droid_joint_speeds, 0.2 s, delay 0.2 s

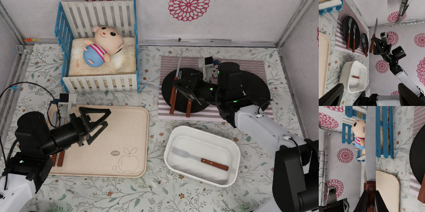R joints 14 102 63 8 -40 55, 433 -81 177, 48 79 -37, 3 -44 -90, 13. L joints -7 61 30 13 48 -69, 288 137 219, 53 -82 -22, -1 -26 97, 83. Camera 5 0 858, 45 -3 -89, -1 -100 3

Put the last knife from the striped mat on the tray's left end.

[0.18, -0.15, -0.27, 0.44, -0.18, 0.49, 1.00, -0.17, -0.01, -0.11, 0.47, 0.20, -0.52, 0.03]
